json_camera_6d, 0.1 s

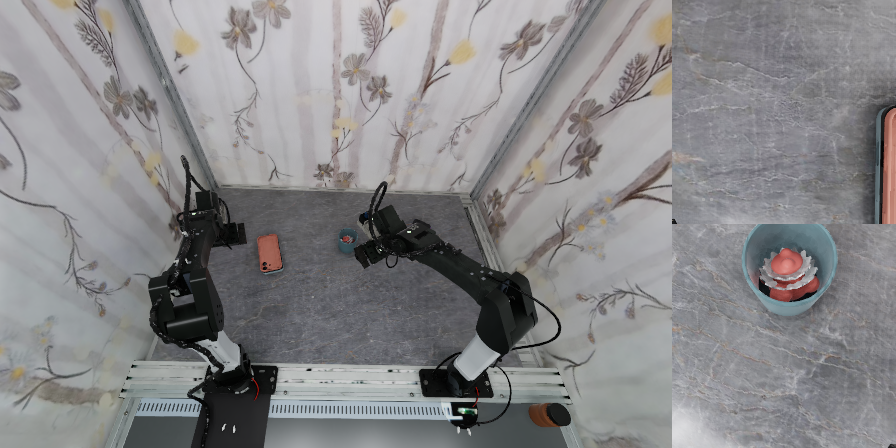R 109 84 880, -31 20 93, 83 -42 36, 95. L -362 55 896, -14 24 96, 97 -18 19, 95. Camera 891, 4 -60 -80
{"right": {"position": [0.109, 0.084, 0.880], "rotation": [-0.463, -0.885, 0.037, 0.832, -0.420, 0.363], "gripper": 0.095}, "left": {"position": [-0.362, 0.055, 0.896], "rotation": [-0.213, -0.955, 0.206, 0.967, -0.176, 0.186], "gripper": 0.095}}

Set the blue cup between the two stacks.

{"right": {"position": [0.126, 0.115, 0.871], "rotation": [-0.469, -0.882, 0.048, 0.831, -0.423, 0.361], "gripper": 0.095}, "left": {"position": [-0.362, 0.055, 0.896], "rotation": [-0.212, -0.955, 0.206, 0.967, -0.174, 0.186], "gripper": 0.095}}
